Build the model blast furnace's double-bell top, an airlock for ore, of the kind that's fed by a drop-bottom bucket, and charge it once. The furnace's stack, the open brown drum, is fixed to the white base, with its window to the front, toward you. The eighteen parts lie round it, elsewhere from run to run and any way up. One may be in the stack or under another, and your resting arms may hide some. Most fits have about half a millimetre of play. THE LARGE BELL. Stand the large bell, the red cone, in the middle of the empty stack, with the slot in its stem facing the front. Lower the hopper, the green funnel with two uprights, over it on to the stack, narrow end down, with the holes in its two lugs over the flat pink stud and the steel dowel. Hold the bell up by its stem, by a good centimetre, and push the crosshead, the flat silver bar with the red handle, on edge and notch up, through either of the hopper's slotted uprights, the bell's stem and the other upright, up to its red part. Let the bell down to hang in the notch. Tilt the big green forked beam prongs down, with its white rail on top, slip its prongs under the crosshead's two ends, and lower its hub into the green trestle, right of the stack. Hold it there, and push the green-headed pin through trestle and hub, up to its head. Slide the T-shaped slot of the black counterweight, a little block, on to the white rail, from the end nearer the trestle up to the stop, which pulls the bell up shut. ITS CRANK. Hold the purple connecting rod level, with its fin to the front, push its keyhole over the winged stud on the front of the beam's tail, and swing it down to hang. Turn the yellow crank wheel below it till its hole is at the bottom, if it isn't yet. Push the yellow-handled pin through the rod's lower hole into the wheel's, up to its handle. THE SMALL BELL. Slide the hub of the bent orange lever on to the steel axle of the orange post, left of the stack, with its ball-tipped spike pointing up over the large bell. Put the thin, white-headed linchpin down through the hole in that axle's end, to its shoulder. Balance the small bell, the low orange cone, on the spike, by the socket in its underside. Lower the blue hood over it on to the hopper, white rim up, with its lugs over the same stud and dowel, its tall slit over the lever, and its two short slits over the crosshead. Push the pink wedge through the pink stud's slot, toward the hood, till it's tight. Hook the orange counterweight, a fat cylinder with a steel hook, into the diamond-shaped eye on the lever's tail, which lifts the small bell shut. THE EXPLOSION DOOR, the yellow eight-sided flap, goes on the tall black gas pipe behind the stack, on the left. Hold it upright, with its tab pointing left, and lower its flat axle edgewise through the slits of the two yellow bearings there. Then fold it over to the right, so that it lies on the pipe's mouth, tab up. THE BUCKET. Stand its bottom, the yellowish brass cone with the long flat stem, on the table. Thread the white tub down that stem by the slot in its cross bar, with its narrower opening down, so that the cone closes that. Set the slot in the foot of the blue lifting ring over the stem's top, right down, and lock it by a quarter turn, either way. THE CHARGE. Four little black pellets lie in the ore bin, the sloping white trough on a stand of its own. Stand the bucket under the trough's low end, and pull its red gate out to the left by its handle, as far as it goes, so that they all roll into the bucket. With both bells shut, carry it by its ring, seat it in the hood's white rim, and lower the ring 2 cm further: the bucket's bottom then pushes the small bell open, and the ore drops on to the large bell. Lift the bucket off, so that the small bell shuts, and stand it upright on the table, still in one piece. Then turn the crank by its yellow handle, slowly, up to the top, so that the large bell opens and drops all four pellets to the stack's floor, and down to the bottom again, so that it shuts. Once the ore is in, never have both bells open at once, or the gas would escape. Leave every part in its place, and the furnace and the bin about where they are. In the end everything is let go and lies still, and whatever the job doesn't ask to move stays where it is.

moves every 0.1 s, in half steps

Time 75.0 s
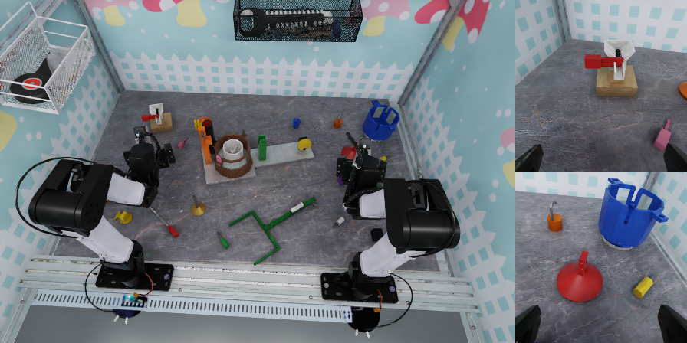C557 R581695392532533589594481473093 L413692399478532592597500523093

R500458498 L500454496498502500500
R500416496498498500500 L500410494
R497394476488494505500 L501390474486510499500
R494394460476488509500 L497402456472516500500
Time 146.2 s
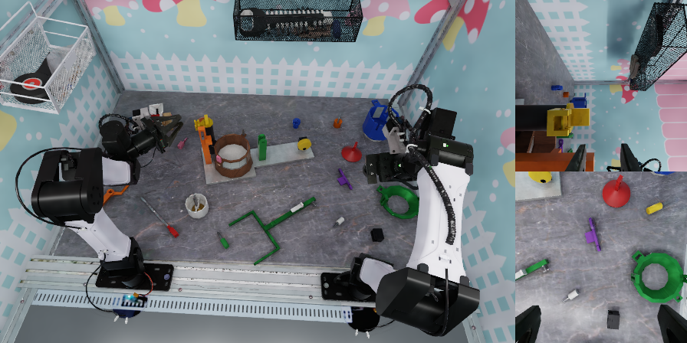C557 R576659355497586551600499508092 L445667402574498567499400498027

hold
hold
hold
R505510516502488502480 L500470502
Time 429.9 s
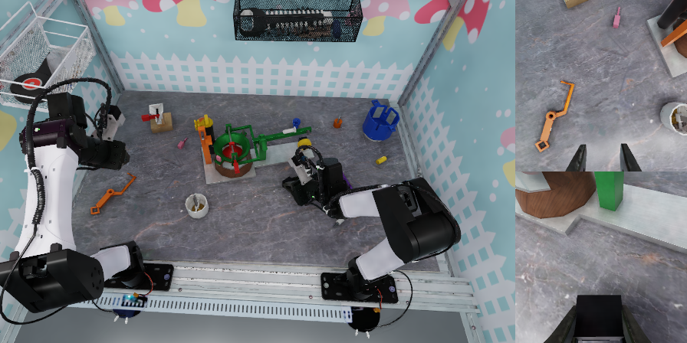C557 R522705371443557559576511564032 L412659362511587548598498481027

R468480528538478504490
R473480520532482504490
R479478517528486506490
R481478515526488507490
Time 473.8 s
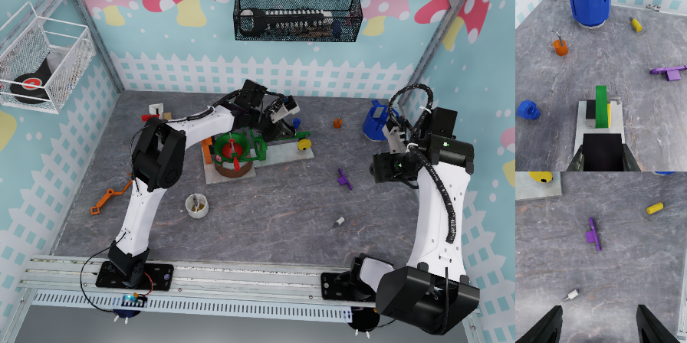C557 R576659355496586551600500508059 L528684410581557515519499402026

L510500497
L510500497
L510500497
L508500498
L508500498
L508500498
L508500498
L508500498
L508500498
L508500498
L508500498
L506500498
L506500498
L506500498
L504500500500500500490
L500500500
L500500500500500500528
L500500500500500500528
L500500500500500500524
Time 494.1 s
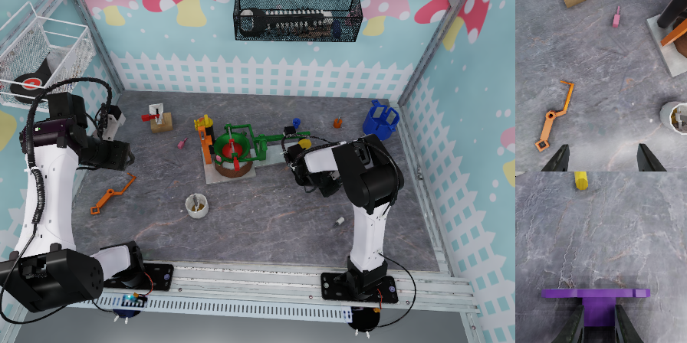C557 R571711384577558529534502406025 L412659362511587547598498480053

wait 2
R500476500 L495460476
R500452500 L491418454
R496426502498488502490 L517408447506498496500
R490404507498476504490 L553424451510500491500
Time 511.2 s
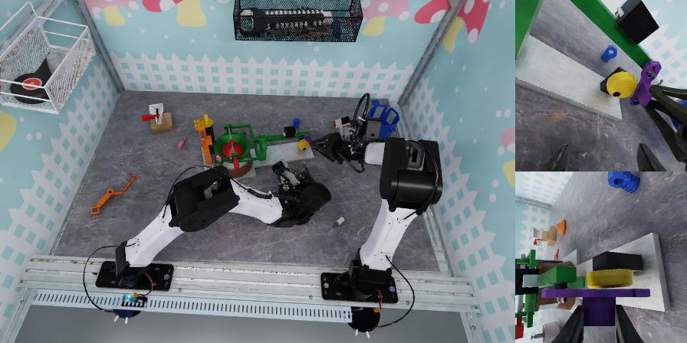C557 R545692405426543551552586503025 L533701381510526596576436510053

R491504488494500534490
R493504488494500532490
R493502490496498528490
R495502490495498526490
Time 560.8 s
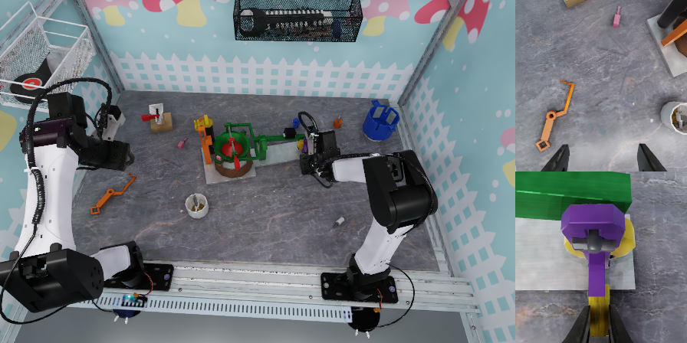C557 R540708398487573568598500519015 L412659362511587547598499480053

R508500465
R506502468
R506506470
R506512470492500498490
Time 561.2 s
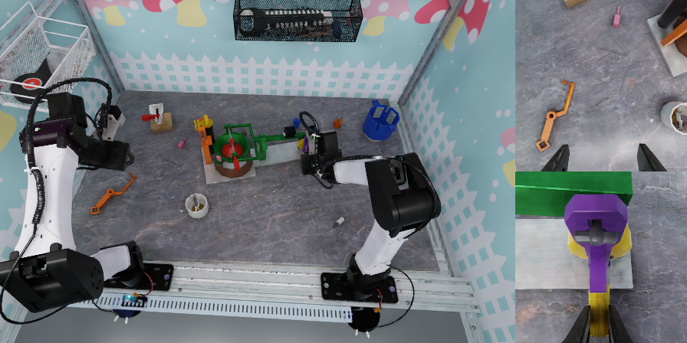C557 R540706397487571569598500519015 L412659362511587547598499480053

R506514470492500498490
R506514470492500498490
R506514470492500498490
R506514470492500498490
R506514470492500498490
R506516472490500499490
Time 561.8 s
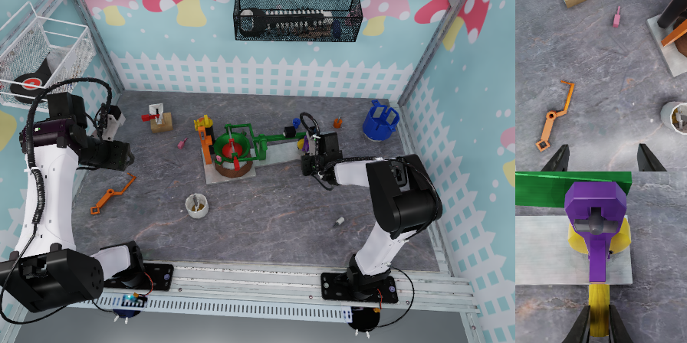C557 R540706396487571569598500519015 L412659362511587547598499480053

R505514480492500498490
R501512486494500498490
R501510488494500498490
R501510488494500498490
R501508488
R501508490
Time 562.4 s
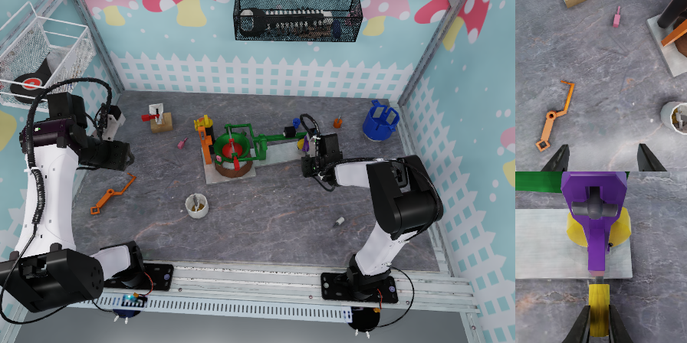C557 R541707395487572568598500519015 L412659362511587547598499480053

R501508490
R501508490
R501506490
R501508490
R501508490
R501506490
R501506490
R501508490
R499506490
R499506490
R501500486502500500490
R503494480506498502490
R501494484506498502490
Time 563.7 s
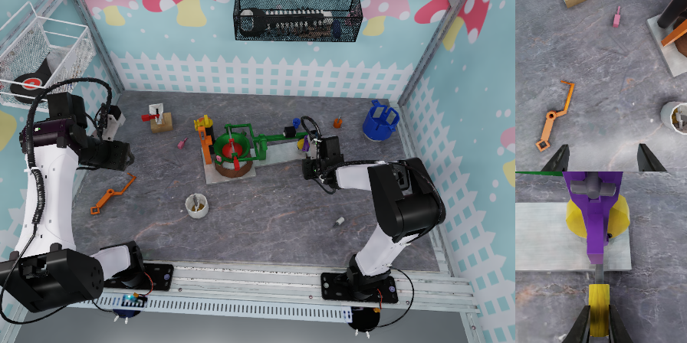C557 R541707393487572569598500519015 L412659362511587547598499480053

R500492494506498502490
R496494502
hold
hold
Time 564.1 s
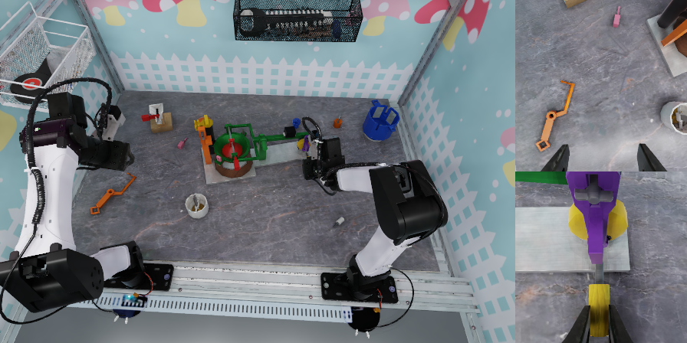C557 R541706393487570570598500519015 L412659362511587547598499480053

R498502496
R498502496
R498502496
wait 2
R498502496
hold
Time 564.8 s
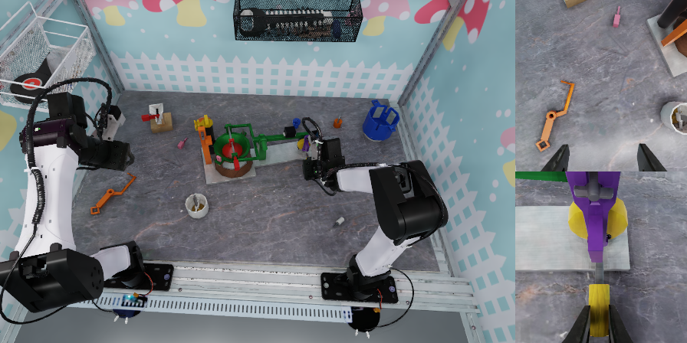C557 R541706393487570570598500519015 L412659362511587547598499480053

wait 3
R496500506
R497500512
R495500518
R495500518
R497500518
R497504514
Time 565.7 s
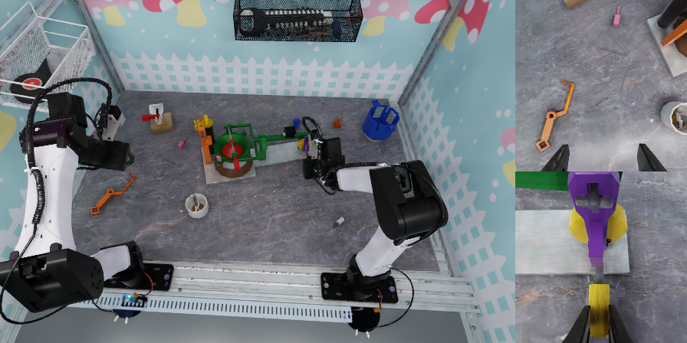C557 R541705393487569571598500519015 L412659362511587547598499480053

R499506512
R499506512
R499506512
R499506512
R497506512
R498506508
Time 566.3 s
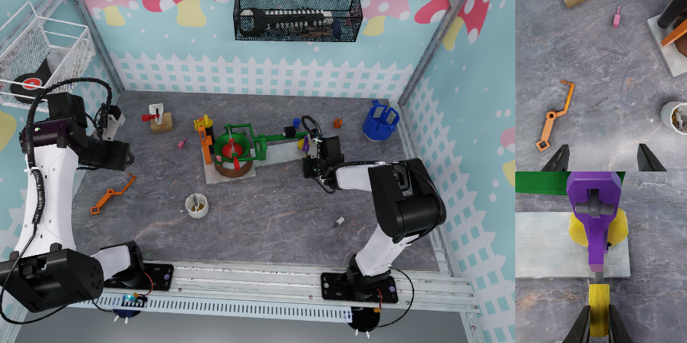C557 R541706395487569571598500519015 L412659362511587547598499480053

R500504504
hold
hold
hold
hold
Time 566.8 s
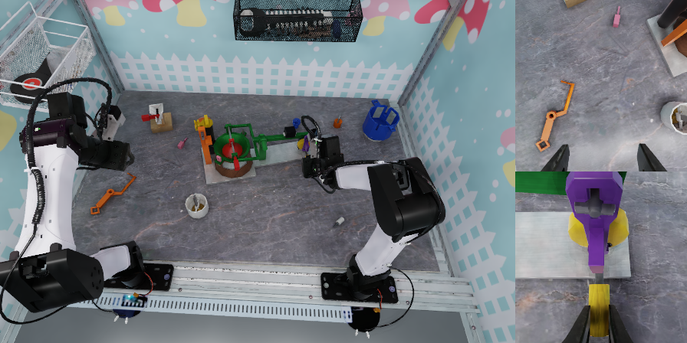C557 R541706395487570571598500519015 L412659362511587547598499480053

hold
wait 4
R498502500498500502490
R496502502496498502490
R496502502
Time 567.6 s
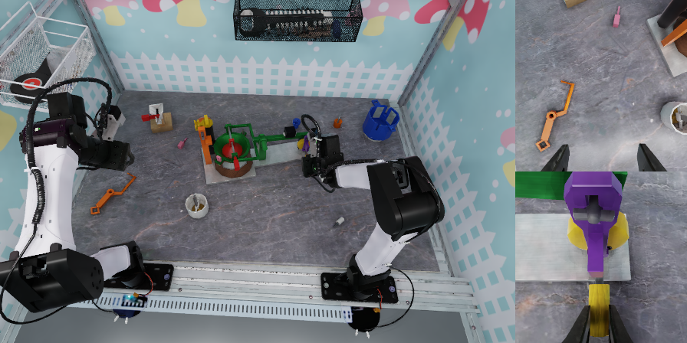C557 R541706396486570570598500519015 L412659362511587547598499480053

hold
R500504496
R500506494
R500506496
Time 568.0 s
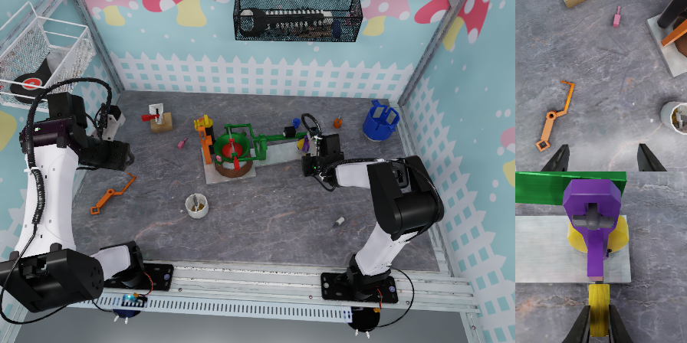C557 R541706396486570570598500519015 L412659362511587547598499480053

R500506496
R500504496
R500502496
R498502496
R498502496
R498502496
R500502496
R498502496
R498502496
R500502496
R498502496
R498502496
R500502496
R500502496
R498502496
R498502496
R500502496
R498504496
R498504494
R498504494
R498504494
R498504496
R500502496
hold
R500502496
R500502496
R498502496
R500502496
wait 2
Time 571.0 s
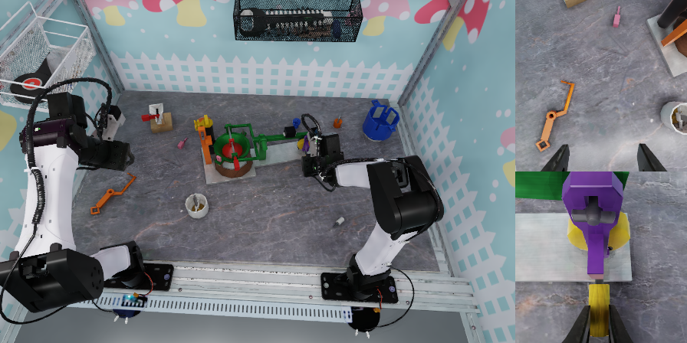C557 R541706396486571569598501520015 L412659362511587547598499480053

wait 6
R496500502
R492500504500500498490
R492500504
R494500506
R494500506
R494498506
R494498506
R494498506
R494498506
R494498506
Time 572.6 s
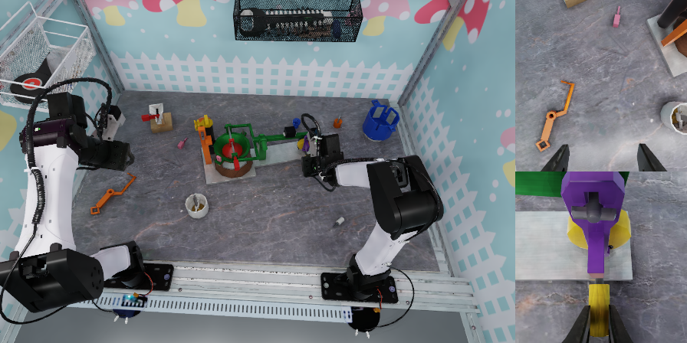C557 R541706396486571569598501520015 L412659362511587547598499480053

R494500504
R496500502
hold
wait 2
R498500508
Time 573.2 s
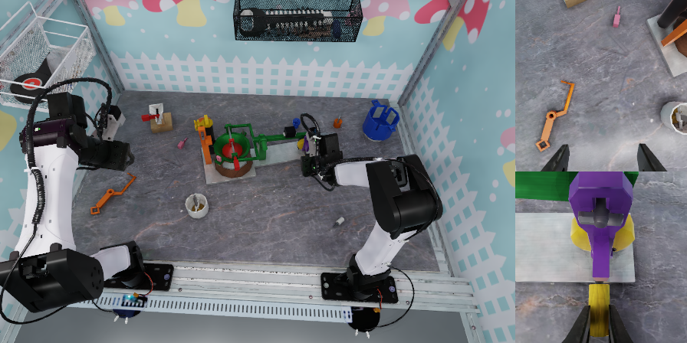C557 R540707396485571569598501520015 L412659362511587547598499480053

R497500514
R497498514
R495496520
R493492524
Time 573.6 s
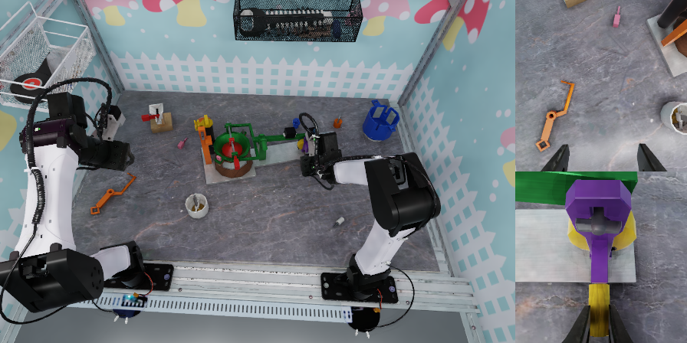C557 R540708396486573567598500520015 L412659362511587547598499480053

R493490526506500502490
R493488524508500502490
R493484522510500501490
R495482522510500501490
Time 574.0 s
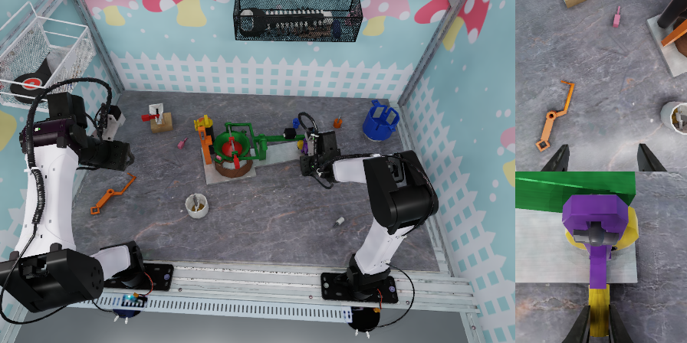C557 R540709397487574566598500520015 L412659362511587547598499480053

R495482522510500503490
R495482522510500503490
R495482522510500503490
R495482522510500503490
R495482522510500503490
R495482522510500503490
R495482522510500503490
R495484520510500503490
R495484520510500503490
R495482520510500503490
R495482520510500501490
R495482520510500501490
R497486514508500502490
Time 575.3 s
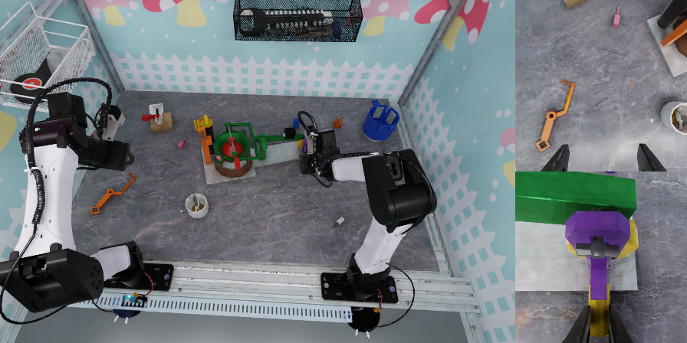C557 R539708398486573567598500520015 L412659362511587547598499480053

R498488506506500502490
R498488506
R500488498
R501490490504500502490
R505492480502500500490
R506494472
R507494474
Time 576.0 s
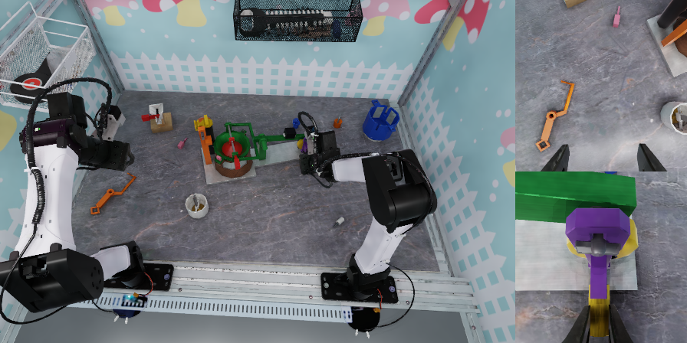C557 R540708398486572568598500520015 L412659362511587547598499480053

R506494468498500500490
R508500463
R508500461
R509506455492500498490
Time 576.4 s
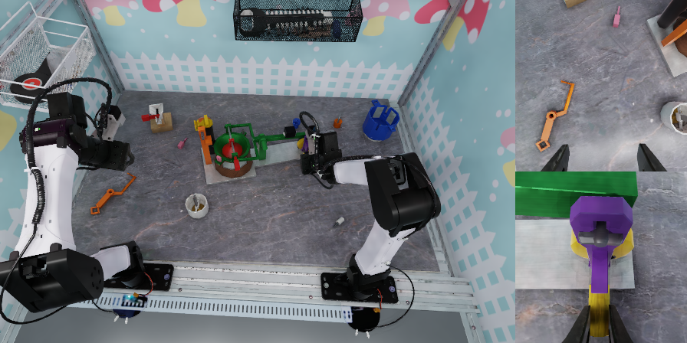C557 R540706398486570570598500520015 L412659362511587547598499480053

R511516451488500497490
R511518447488500497490
R511518451488500497490
R509516455488500497490
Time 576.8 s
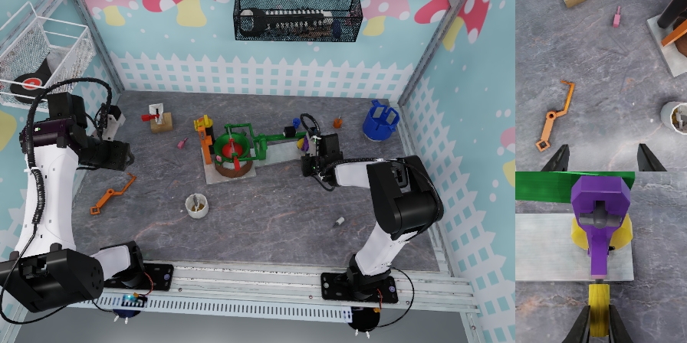C557 R540706396486570570598500520015 L412659362511587547598499480053

R508516461488500497490
R508516461488500497490
R508516461490500497490
R508514463490500499490
R508514463490500499490
R508514463490500499490
R508514463490500499490
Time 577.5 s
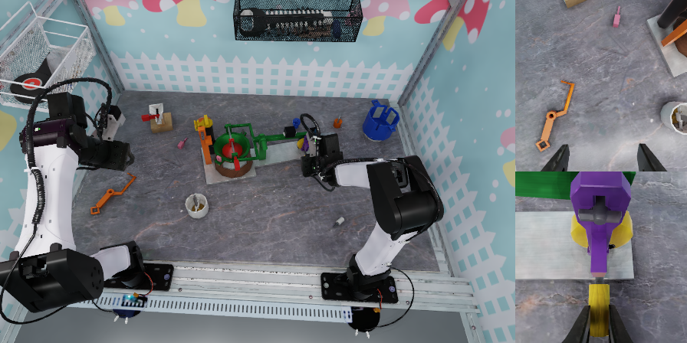C557 R540706395486571569598500520015 L412659362511587547598499480053

R508514463490500499490
R506514470490500499490
R505512480492500498490
R503510488
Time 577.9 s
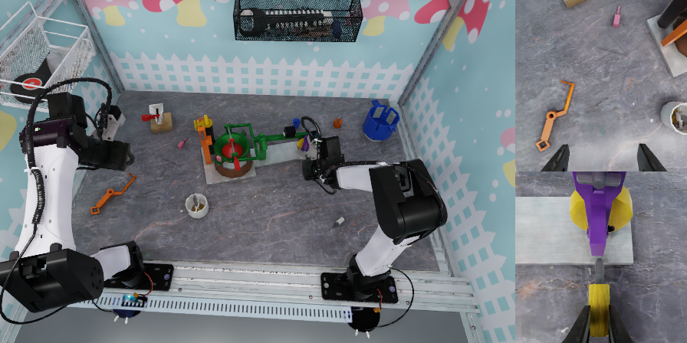C557 R541707392486573567598500520015 L412659362511587547598499480053

R502506492
R502506492
R502504494
R502504494
R502504494
R502504494
R502504496
R500502496
R500502496
R502502496
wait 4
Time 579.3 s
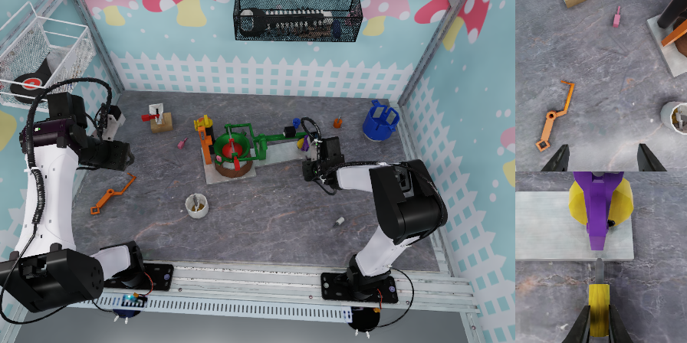C557 R541708391487574566598500520015 L412659362511587547598499480053

hold
hold
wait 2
L530510498501494490495
L558520497503488480495
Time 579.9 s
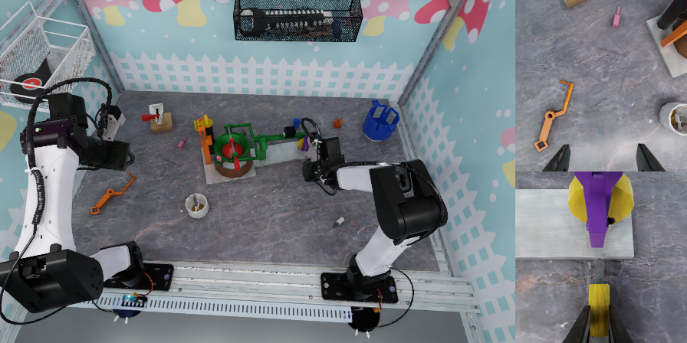C557 R541708391487574566598500520015 L414660362512587547598497481050

L572524494503484474500
R500498504502500500490 L574522498502478470500
R500496506504500500490 L572520504504472468500
R500494506 L568522506504472470500
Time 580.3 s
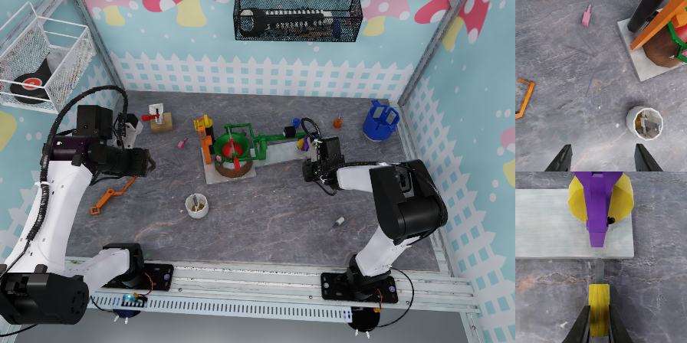C557 R541708391487574566598500520015 L427665360522585548597483485049

R500492508506500502490 L568522506504470468494
R501488510508500502490 L571518510506466468494
R501488512508500502490 L563516512506468470500
R499488514510500501490 L565514514506468470500
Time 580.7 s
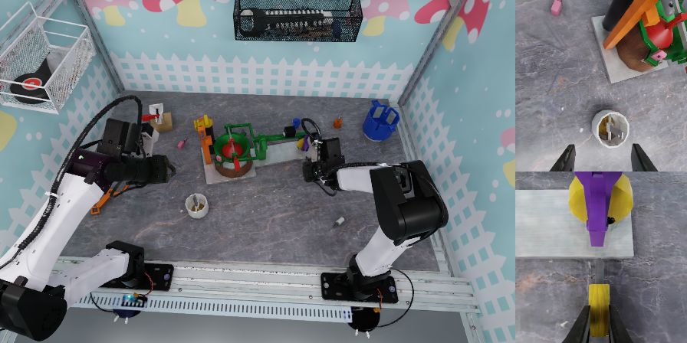C557 R541708391487573567598500520015 L440670358530581550595469493044

R499488514510500501490 L565514516508466467500
R501488514508500502490 L565514514508468469500
R501488512508498502490 L569514514508466465493
R501488514508500502490 L571512518510464463493
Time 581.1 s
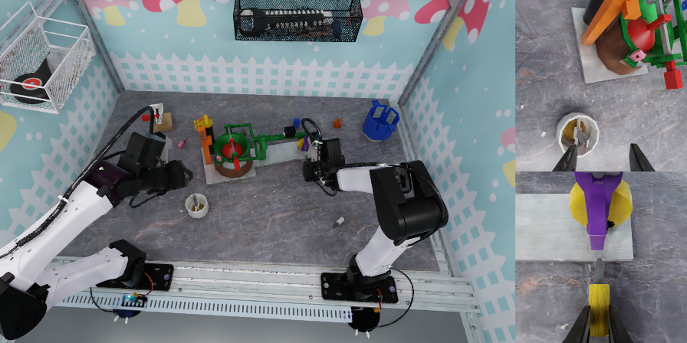C557 R541707391486572568598500520015 L452675356537577553590456501039

R501488514508500502490 L563508520510466467500
R501488512508500502490 L565508520510464465494
R503490512506500502490 L569506524510464463494
R503490510506500500490 L565510520508468467500
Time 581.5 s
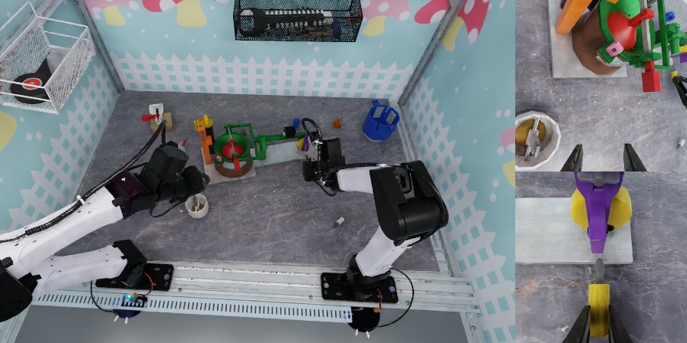C557 R541707392486571569598500520015 L465679355541570558582444510032

R503490510 L567510520508466465500
R503490510 L571508520510466463500
R503492510 L571508518510468463500
R503492510 L571508518510468461493
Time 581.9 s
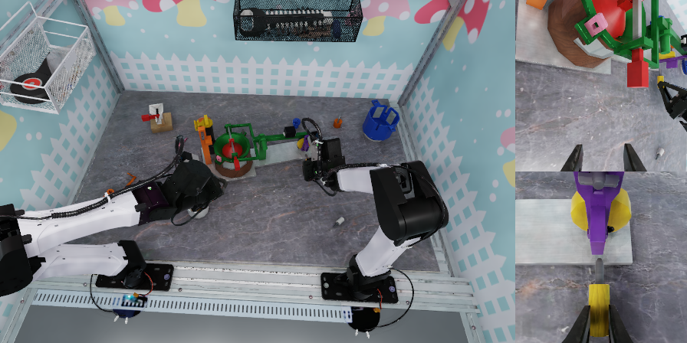C557 R541706392486571569598500520015 L477684355544565562573433517031

R503494510 L575504520512466459493
R502494508 L567502516512468463500
R502494508 L571502516510468461500
R502494508 L571502516510468459500
